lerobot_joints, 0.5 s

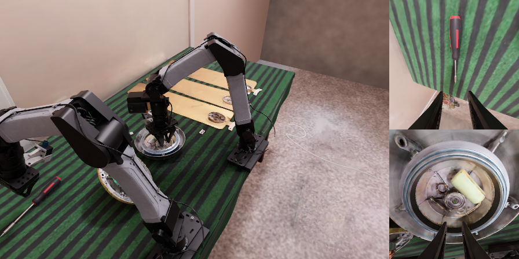R joints 34 105 72 -59 0 49, 262 -54 54, -4 -2 -100, -26 -97 3, 28. L joints 20 113 96 -56 0 99, 418 386 123, 27 10 -96, -94 -18 -29, 46. Camera -240 488 700, 43 -65 -63, -83 -56 0
{"right_j1.pos": 34.1, "right_j2.pos": 105.0, "right_j3.pos": 71.7, "right_j4.pos": -59.1, "right_j5.pos": 0.2, "right_j6.pos": 48.7, "right_grip.pos": 30, "left_j1.pos": 20.3, "left_j2.pos": 113.3, "left_j3.pos": 96.4, "left_j4.pos": -56.3, "left_j5.pos": 0.3, "left_j6.pos": 99.2, "left_grip.pos": 48}

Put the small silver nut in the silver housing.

{"right_j1.pos": 37.2, "right_j2.pos": 103.5, "right_j3.pos": 85.0, "right_j4.pos": -72.0, "right_j5.pos": 0.2, "right_j6.pos": 51.7, "right_grip.pos": 45, "left_j1.pos": 20.3, "left_j2.pos": 113.3, "left_j3.pos": 96.4, "left_j4.pos": -56.3, "left_j5.pos": 0.3, "left_j6.pos": 99.2, "left_grip.pos": 48}
